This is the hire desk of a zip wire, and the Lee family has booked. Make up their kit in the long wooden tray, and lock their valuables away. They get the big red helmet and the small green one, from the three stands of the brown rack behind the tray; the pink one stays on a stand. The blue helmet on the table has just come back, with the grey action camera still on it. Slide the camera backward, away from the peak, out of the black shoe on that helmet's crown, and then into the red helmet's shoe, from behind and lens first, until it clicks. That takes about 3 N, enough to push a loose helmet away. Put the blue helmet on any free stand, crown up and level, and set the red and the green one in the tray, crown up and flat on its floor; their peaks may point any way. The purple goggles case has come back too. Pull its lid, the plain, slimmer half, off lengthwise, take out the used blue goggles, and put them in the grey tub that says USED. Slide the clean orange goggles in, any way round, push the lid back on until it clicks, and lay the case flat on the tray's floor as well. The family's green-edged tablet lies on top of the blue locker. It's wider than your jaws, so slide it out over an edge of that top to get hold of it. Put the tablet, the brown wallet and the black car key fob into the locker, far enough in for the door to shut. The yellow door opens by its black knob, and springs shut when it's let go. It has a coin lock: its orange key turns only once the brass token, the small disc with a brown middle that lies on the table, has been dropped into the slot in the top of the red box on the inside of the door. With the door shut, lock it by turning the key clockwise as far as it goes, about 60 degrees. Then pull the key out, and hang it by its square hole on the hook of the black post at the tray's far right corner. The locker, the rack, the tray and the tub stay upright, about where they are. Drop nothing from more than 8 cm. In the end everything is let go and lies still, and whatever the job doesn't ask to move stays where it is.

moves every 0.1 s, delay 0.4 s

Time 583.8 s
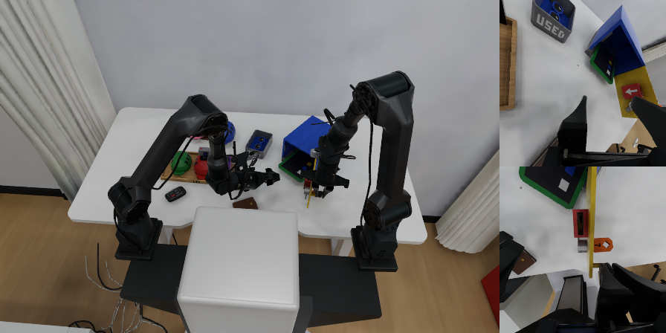C549 R553722416498600501597502474014 L513729437565558549574438474079

L477502482511519516500
L477503482511520516500
L477503482511520516500
L477503482510521515500
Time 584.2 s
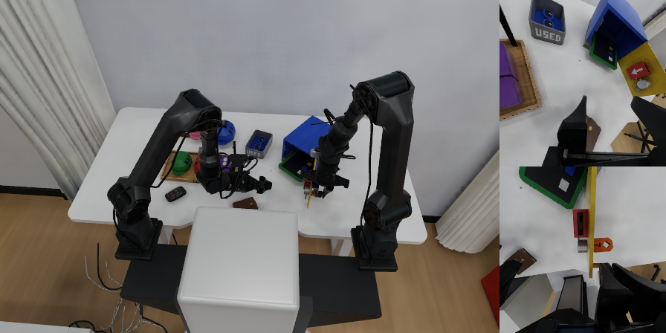C549 R553722416498600501597502474014 L506729432564564543576456452079

L477503482510521515500
L484502488506515510500
L486503489506514509500
L487504490505513508500
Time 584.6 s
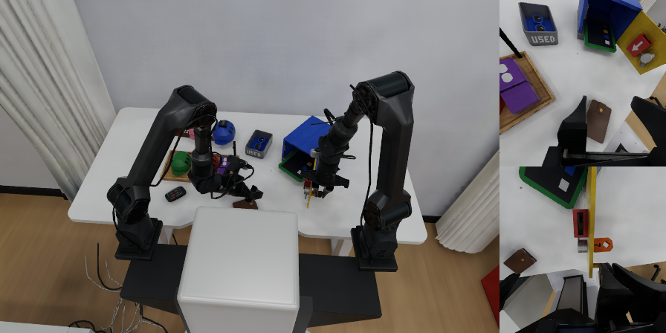C549 R553722416498600501597502474014 L499730426561570537569475432079

L486504489506513509500
L489503491504510507500
L492504494503509506500
L494505495503508505500
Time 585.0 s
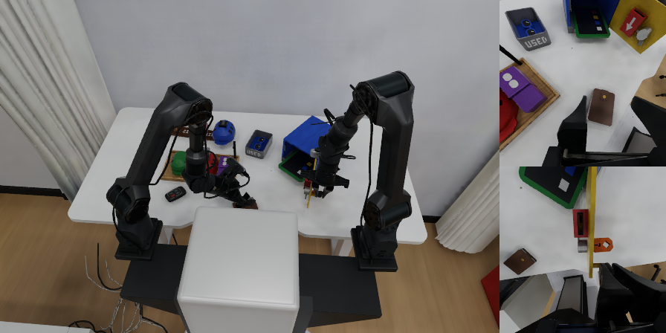C549 R553722416498600501597502474014 L494731422559574532558488420079

L495507495503508505500
L495509495503508505500
L494511495503509505500
L495510496502508505500
